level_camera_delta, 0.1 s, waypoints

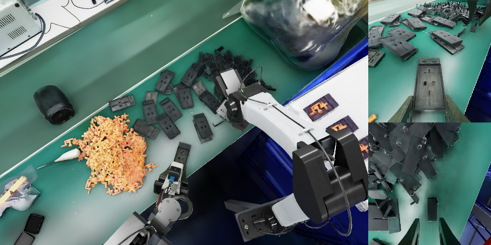R 164 750 235, 14 98 16, 77 -1 -63, 27. L -21 760 69, 25 42 87, 96 0 -27, 41. Camera 779, 0 96 28, 100 0 0

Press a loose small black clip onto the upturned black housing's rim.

R505509501499500500499 L500504500500501500490
